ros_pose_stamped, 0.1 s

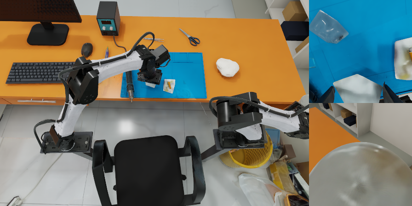R 92 -638 135, 62 -62 -47, -70 -71 1, 81. L 298 14 56, 19 -8 -98, -27 -96 3, 62. Camera -185 15 841, 42 -2 -91, -2 -100 1
right_pose: {position: {x: 0.0921, y: -0.6383, z: 0.1350}, orientation: {x: 0.795, y: -0.325, z: 0.473, w: 0.199}}
right_gripper: {position: 0.0811}
left_pose: {position: {x: 0.2983, y: 0.0137, z: 0.0556}, orientation: {x: 0.985, y: -0.135, z: 0.100, w: 0.027}}
left_gripper: {position: 0.0625}

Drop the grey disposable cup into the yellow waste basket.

right_pose: {position: {x: 0.0808, y: -0.6473, z: 0.1351}, orientation: {x: 0.787, y: -0.339, z: 0.473, w: 0.205}}
right_gripper: {position: 0.0806}
left_pose: {position: {x: 0.2956, y: 0.0105, z: 0.0366}, orientation: {x: 0.987, y: -0.132, z: 0.094, w: 0.014}}
left_gripper: {position: 0.0226}
